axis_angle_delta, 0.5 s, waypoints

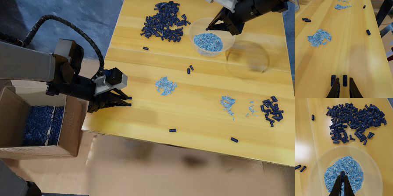R 524 -117 85, 24 58 -78, 93 -38 0, 7. L 287 140 28, -1 -84 -54, -100 -1 3, 18. Camera 37 58 557, 44 3 -90, 4 -100 -1

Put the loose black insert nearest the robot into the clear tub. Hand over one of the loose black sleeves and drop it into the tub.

right position: -0.3 -0.3 -2.5; rotation: 0.14 0.94 -0.32 1.1; gripper: 0.1
left position: -0.1 0.3 -1.1; rotation: 1.00 -0.09 -0.03 4.3; gripper: 1.8
